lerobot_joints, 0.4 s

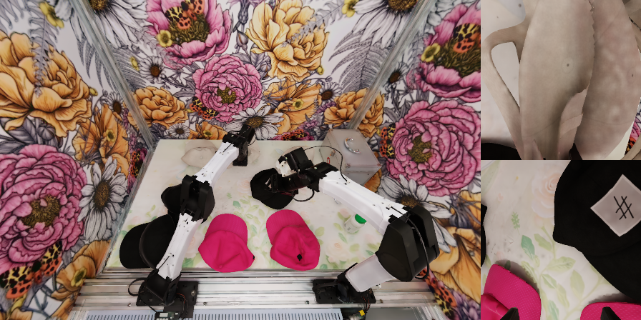R joints 27 93 73 -41 -17 29, 333 -82 144, 27 47 -84, 10 -88 -46, 60. L joints -29 147 147 -65 -10 -113, 527 47 101, 44 -5 -90, 90 -6 44, 15. Camera -60 58 795, 64 -1 -76, -1 -100 0
{"right_j1.pos": 26.6, "right_j2.pos": 93.5, "right_j3.pos": 72.9, "right_j4.pos": -41.1, "right_j5.pos": -17.4, "right_j6.pos": 29.2, "right_grip.pos": 64, "left_j1.pos": -28.7, "left_j2.pos": 147.2, "left_j3.pos": 146.8, "left_j4.pos": -65.2, "left_j5.pos": -9.8, "left_j6.pos": -112.8, "left_grip.pos": 16}

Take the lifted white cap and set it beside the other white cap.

{"right_j1.pos": 29.4, "right_j2.pos": 110.4, "right_j3.pos": 98.6, "right_j4.pos": -63.9, "right_j5.pos": -5.6, "right_j6.pos": 81.2, "right_grip.pos": 70, "left_j1.pos": -28.8, "left_j2.pos": 150.2, "left_j3.pos": 147.9, "left_j4.pos": -65.6, "left_j5.pos": -12.6, "left_j6.pos": -113.9, "left_grip.pos": 42}
